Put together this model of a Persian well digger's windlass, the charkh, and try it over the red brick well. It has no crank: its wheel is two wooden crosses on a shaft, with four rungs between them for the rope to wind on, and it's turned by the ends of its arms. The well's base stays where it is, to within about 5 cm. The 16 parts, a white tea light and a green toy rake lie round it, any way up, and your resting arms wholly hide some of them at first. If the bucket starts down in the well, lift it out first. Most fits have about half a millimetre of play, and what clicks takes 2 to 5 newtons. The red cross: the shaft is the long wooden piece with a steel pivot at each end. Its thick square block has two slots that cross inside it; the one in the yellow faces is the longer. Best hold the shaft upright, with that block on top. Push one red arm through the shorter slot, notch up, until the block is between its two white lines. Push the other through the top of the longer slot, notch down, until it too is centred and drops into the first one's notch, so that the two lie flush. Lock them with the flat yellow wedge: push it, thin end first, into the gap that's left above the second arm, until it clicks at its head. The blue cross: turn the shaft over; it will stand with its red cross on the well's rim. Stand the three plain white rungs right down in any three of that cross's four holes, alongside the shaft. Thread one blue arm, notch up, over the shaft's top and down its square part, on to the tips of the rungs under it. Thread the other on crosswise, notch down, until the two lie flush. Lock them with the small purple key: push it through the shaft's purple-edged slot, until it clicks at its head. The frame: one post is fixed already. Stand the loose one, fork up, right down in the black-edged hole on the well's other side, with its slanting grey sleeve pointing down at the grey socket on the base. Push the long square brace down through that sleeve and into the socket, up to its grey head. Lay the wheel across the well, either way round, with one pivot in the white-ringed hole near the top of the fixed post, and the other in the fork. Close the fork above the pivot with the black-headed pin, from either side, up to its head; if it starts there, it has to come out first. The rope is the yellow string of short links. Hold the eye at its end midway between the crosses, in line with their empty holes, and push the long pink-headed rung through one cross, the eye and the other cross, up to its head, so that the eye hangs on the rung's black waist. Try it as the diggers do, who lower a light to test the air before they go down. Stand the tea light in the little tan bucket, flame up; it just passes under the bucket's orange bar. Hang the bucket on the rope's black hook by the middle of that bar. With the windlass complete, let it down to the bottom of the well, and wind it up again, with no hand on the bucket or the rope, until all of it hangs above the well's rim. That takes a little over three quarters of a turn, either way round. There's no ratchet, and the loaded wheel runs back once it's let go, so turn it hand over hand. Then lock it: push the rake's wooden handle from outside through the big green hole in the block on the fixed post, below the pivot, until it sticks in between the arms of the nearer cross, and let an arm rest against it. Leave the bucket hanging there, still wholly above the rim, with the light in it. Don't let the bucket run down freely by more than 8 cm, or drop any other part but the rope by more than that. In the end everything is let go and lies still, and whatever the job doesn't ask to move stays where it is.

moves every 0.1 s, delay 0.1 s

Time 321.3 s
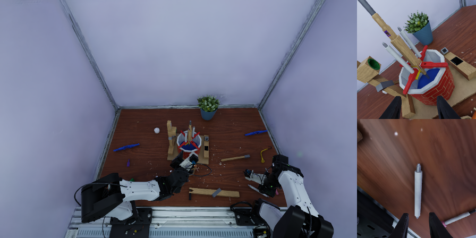C551 R604716304500600499557501582030 L507686341529523593577551463050

R498516506503500499500
R499514507
R499511507
R499510506
R499507505
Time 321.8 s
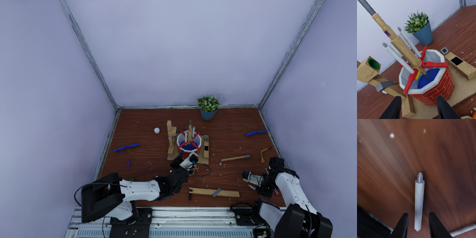C551 R603722304501600501556499583030 L507686341529523593577551463050

R499506503500501501500
R499507501
R498508499
R498508498499501501500
R499505500
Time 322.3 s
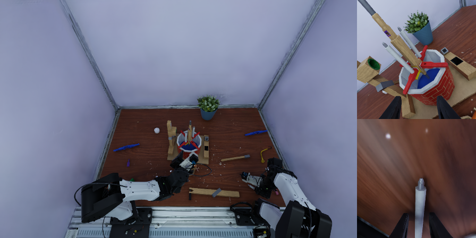C551 R603725304501600500556499583030 L507686341529523593577551463050

R499502501
hold
hold
hold
hold
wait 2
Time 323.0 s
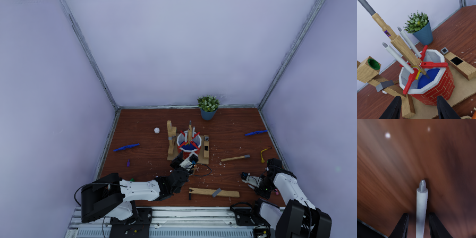C551 R603726304501600500557500582030 L507686341529523593577551463050

hold
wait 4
R499501502500500501469
R499501502500500501469
R499500501500500501489
R499500500500500501490
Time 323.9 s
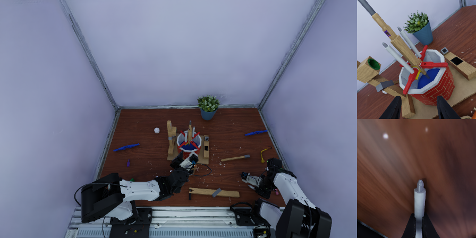C551 R603726304501600500557500582010 L507686341529523593577551463050

R499500501500500501490
R499500501500500501490
R499490498
R498480495499500500490
R499473496
R500469500500500500490
R500478498
R498488494
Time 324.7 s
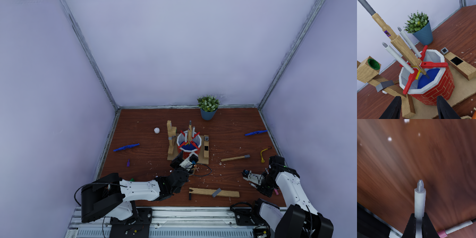C551 R604719305501600501557498582010 L507686341529523593577551463050

R498494493
R499495495
R499494497
R500494498
R500495499
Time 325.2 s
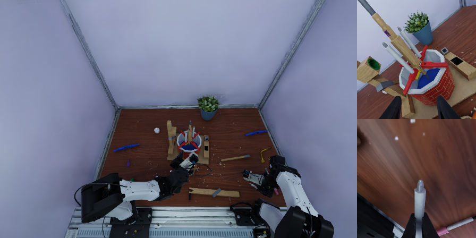C551 R603718304500600499557500582010 L507686341529523593577551463050

R501496500
hold
hold
hold
hold
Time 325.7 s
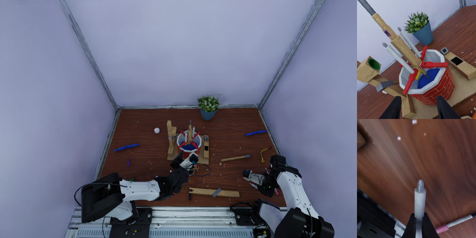C551 R603717304500600499557501582010 L507686341529523593577551463050

hold
R495492505503501501490 L499495499499500497500
R491484510505502502490 L498490499497500494500
R481483520511504505491 L497492499494500488500
R473488527514505508490 L498495499491500483500
R475495523511506508490 L499499500492499484500
R474498529513507510490 L498506500490499483500
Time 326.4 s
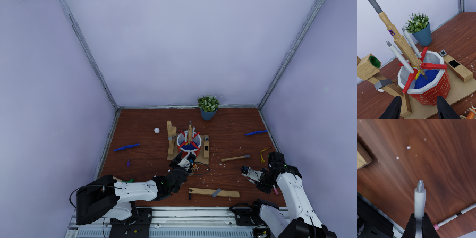C551 R598712309497600509557494582010 L507685341531524592582542461050

R473498535515508510490 L498509500489499481500
R476499532514507509491 L497508500491499483500
R474499533514507511491 L495512499490499482500
R471500535515507512490 L495514499489500480500
R476500529512505510490 L496510500491500483500
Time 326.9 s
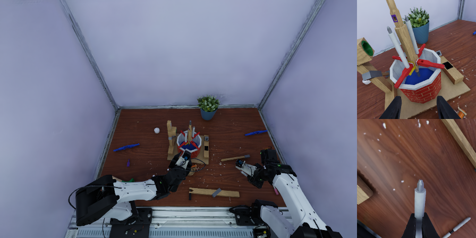C551 R589710319488596524561488579010 L506688341535529589589521459050

R474498531513505511491 L498507501490500480500
R471496534514505512491 L499506501489500477500
R475498528511503510490 L498505501491499481500
R473496531512503511490 L498506500491499480500
R471494534513504512490 L499506500490500478500
